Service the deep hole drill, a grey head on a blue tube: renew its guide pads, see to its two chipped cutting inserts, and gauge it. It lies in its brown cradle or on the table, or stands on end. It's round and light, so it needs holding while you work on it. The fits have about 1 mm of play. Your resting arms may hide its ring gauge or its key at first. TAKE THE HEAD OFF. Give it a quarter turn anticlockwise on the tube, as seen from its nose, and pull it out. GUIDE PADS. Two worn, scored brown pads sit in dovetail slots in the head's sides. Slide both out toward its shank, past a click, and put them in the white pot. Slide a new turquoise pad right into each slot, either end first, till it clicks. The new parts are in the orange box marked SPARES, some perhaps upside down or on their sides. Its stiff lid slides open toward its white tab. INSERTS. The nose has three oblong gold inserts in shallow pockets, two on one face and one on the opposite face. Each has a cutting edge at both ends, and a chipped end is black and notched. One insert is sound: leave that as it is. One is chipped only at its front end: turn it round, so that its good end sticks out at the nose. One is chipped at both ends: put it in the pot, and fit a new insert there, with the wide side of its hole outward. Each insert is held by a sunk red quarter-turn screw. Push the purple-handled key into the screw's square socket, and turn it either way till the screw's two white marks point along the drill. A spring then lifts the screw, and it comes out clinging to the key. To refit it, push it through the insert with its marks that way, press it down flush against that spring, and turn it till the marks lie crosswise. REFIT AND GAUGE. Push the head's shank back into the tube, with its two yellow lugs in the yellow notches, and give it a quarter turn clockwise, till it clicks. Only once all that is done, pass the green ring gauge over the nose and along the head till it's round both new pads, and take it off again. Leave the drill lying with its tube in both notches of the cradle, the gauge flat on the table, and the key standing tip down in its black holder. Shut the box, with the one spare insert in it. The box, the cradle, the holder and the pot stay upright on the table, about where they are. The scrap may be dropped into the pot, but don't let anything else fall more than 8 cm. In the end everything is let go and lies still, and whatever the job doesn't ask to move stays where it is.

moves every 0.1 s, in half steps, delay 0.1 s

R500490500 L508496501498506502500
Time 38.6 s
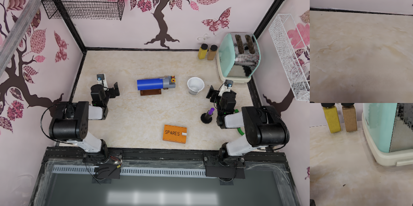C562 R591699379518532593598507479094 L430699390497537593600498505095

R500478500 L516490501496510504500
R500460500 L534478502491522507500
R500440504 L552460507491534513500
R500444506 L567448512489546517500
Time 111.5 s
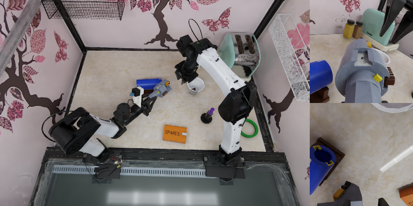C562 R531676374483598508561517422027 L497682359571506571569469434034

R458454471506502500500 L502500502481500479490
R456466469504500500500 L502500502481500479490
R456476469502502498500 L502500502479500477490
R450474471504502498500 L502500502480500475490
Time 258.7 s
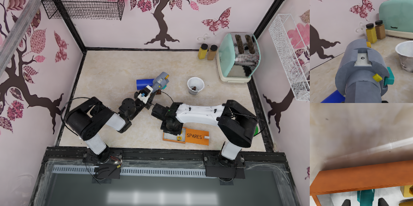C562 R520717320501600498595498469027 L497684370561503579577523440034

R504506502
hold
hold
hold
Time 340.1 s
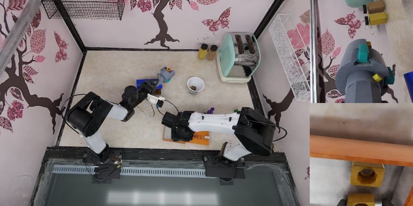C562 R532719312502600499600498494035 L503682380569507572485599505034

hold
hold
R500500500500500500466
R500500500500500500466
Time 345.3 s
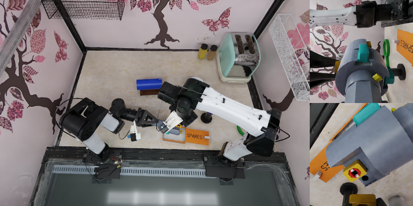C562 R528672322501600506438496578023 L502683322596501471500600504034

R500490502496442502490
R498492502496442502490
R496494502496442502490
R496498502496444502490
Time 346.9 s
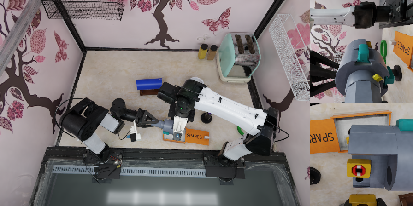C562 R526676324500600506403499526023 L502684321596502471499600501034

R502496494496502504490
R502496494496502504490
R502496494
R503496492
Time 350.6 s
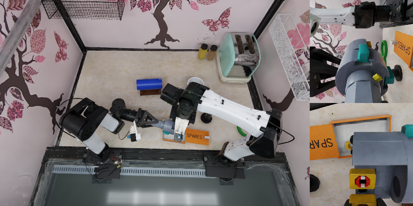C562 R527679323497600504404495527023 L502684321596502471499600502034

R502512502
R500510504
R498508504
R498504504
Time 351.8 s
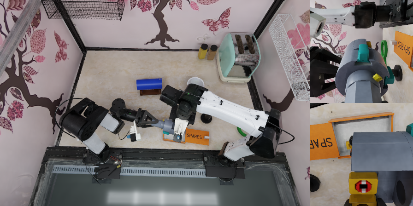C562 R528681324498600506404496528023 L502684321596502471499600502034

hold
R498502498
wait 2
R500502498502500500490
hold
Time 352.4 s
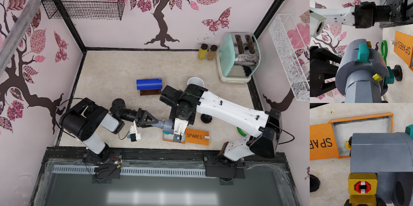C562 R527681324498600506404496528023 L502684321596502471499600502034

hold
hold
hold
hold
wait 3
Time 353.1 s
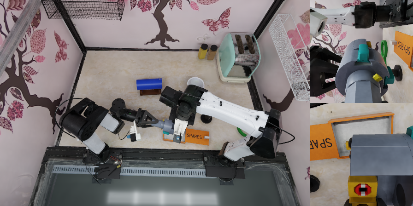C562 R527682323498600507404496528023 L502684321596502471499600502034

R500502500
hold
R500506500
R498506500
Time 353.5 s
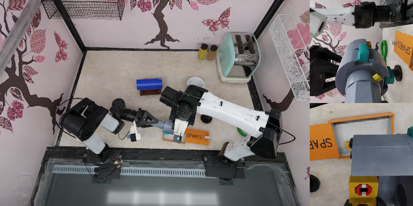C562 R527682323498600507404496528023 L502684321596502471499600502034

R498504500
R498502500
hold
hold
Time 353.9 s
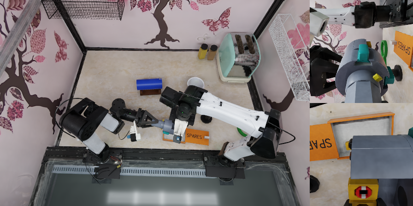C562 R527682323498600507404496528023 L502684321596502471499600502034

hold
hold
R500502500498500500514
R500502500498500500507
R500502500500500500506
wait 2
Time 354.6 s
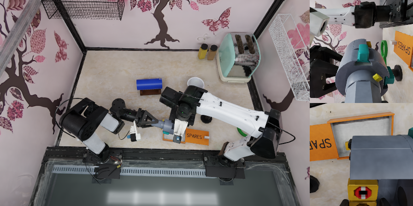C562 R527682323498600507404496528030 L502684321596502471499600502034

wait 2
R498494502
R496486502
R496482502
R498478502
R500474500
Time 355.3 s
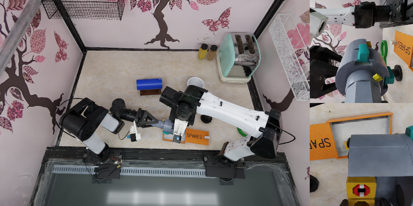C562 R527681324497600507404495528030 L502684321596502471499600502034

R502470496
R502462496
R504458494
R506466494
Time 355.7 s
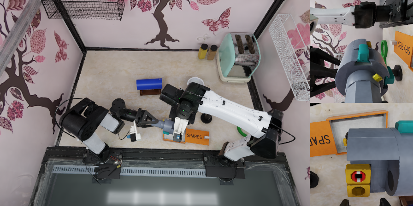C562 R526677324496600508404494528030 L502684321596502471499600502034

R507476492496500494500
R507490492496500494500
R506500494496500494500
R504504496496500494500
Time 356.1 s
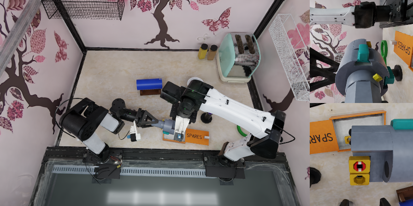C562 R527673323496600508404494528030 L502684321596502471499600502034

R502504498
R502504498
hold
hold
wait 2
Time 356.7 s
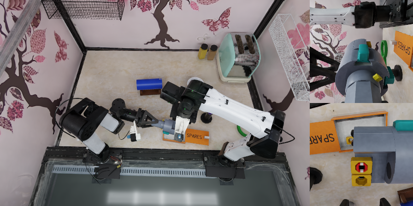C562 R527673323497600507404495528030 L502684321596502471499600502034

hold
R500496502
R500496502
hold
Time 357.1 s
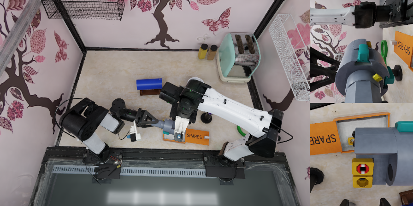C562 R527674323498600506404497528030 L502684321596502471499600502034

hold
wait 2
R500496502500502500506
R502490502500504500506
R509488509500514502500
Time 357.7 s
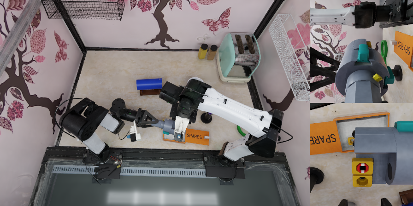C562 R527673323498600507404497528034 L502684321596502471499600502034

R517490515500526502500
R527498522498538502500
R530502528498548502500
R534506528498554502500
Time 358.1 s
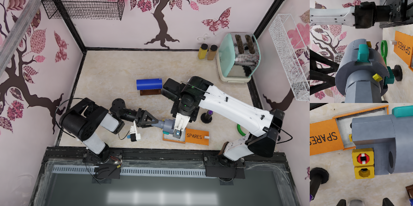C562 R530672326499600507408496540035 L502684321596502471499600502034

R534510524498556502500
R537514522498556502500
R539516521498556504500
R537514520498556506500
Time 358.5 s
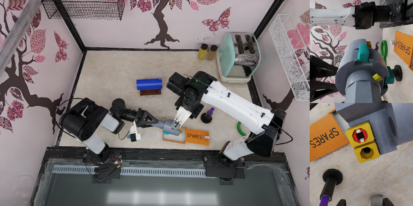C562 R535674331502600505423498563035 L502684321596502471499600502034

R535510520500556506500
R533508520501556508500
R531510518501556508500
R533510516501556508500
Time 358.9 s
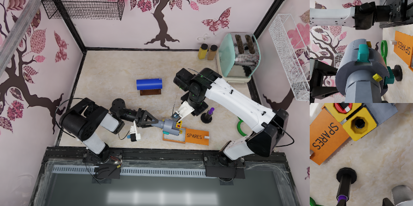C562 R542676335503600504443499582035 L502684321596502471499600502034

R531510516501556508500
R533512516501556508500
R533512516501556508500
R533512514501558508500
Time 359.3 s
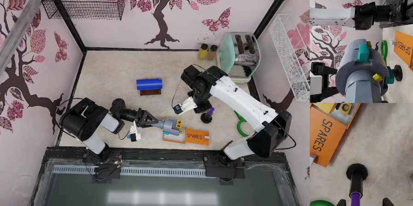C562 R549678338504600502469499595035 L502684321596502471499600502034

R531510514503556508500
R531510512504556506500
R533510510504556506500
R533512510504558506500
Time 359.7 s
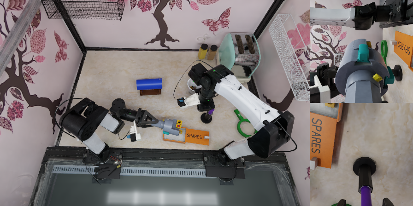C562 R555679340504600501497499600035 L502684321596502471499600502034

R533512510504558506500
R534512508503558508500
R534512508503556508500
R534512506504556506500
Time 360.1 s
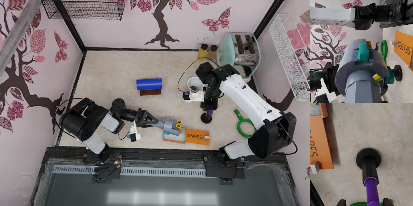C562 R562681341504600499525500597035 L502684321596502471499600502034

R532512506506556506500
R530512506506554506500
R528510504506550506500
R520506505506542506500
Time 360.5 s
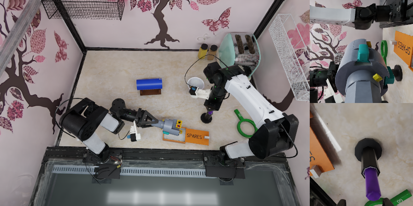C562 R568683341504600498551500586035 L502684321596502471499600502034

R514508503506534504500
R512510503506528504500
R512512501506526504500
R510510503506522504500
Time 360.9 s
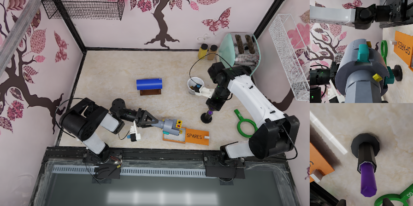C562 R571684341504600497565500576035 L502684321596502471499600502034

R506512502506516504500
R504514504506512504500
R502510504506510504500
R500506504506506504500
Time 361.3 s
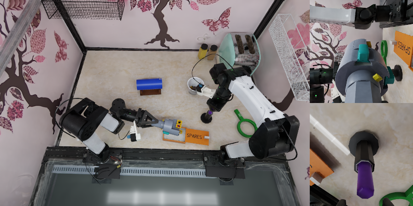C562 R573686341504600496570500571035 L502684321596502471499600502034

R498502504508504505500
R498502502506504504500
R498502502506504504500
R498502502506502504500
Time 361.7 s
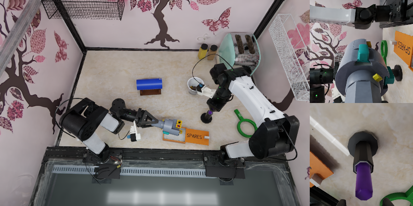C562 R573687341503600497571500570036 L502684321596502471499600502034

R498502502506502504500
hold
hold
hold
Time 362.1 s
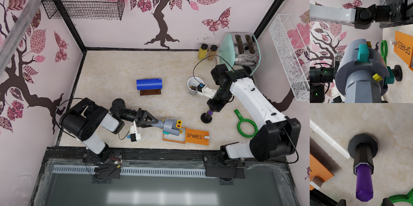C562 R573687341501600499572499570036 L502684321596502471499600502034

hold
hold
hold
R502508496
R502514494496500500500
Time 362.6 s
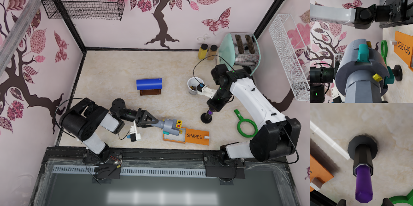C562 R573687342501600500572499569036 L502684321596502471499600502034

R502520496
R502522500
R502528502
R502534504
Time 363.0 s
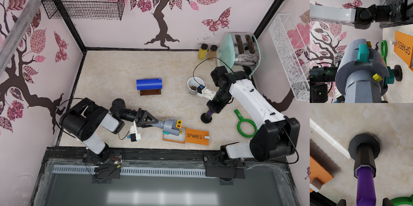C562 R573690341501600498572501569036 L502684321596502471499600502034

R500534506
R497534508
R497530508
R497528508
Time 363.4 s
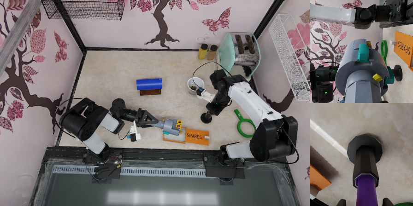C562 R574695340501600498573501569036 L502684321596502471499600502034

R498520506
R498518506
R498516504
R500516502
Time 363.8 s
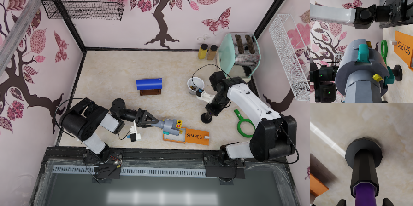C562 R573697341501600499573500569036 L502684321596502471499600502034

R500514500
R500512500
R500510500
R498500504
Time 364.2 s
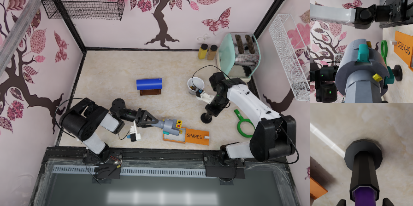C562 R573699341501600500573500569036 L502684321596502471499600502034

R497492508500500500500
R497492508
R497494508
R497494508
R497494508
R497494508
R497494508
R498496506
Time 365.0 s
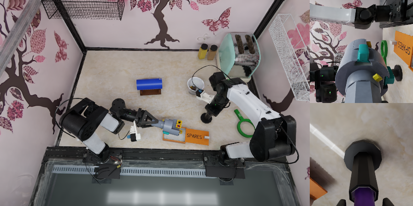C562 R573698341501600500573499569036 L502684321596502471499600502034

hold
hold
hold
hold
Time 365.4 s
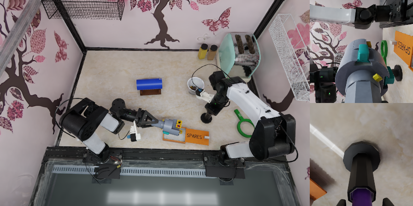C562 R573698342501600500573500569036 L502684321596502471499600502034

hold
hold
R500500500500498500465
R500500500500498500465
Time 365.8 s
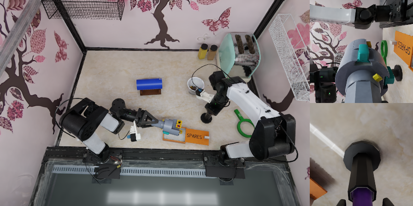C562 R573698342501600500573500569026 L502684321596502471499600502034

R500500500500500500485
R500500500500500500484
R500500500500500500484
hold
L512502507500496500490
L521506515500490500490
R502498500 L544512531500480502490
L563518548500472502490
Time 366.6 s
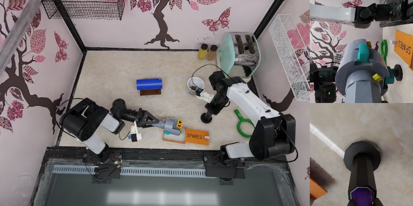C562 R573698342501600500573500569018 L503685322596502473499600502034

L555516548502472502490
R500496500 L558520558502468504490
R500496500 L562520562504464504490
R500496500 L566522560504466502490
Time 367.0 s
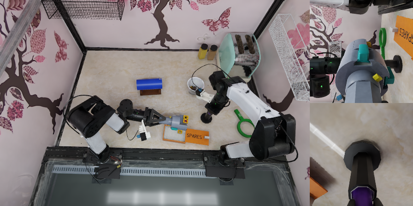C562 R573698342501600499573500569018 L512687327599504484497600501034

R500494500 L568524565504462502490
R500494500 L564522564504462502490
R500494500 L554512556506466500490
R500494500 L545506549506472498490
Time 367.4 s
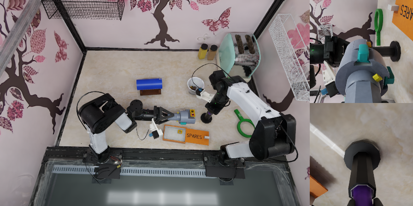C562 R573697342501600500573500569018 L523692334600507499493600500034

R500494498 L535504542506476498490
R500492500 L524500532506484498490
R500492500 L515494521506490496490
R500492500 L509492513506494494490
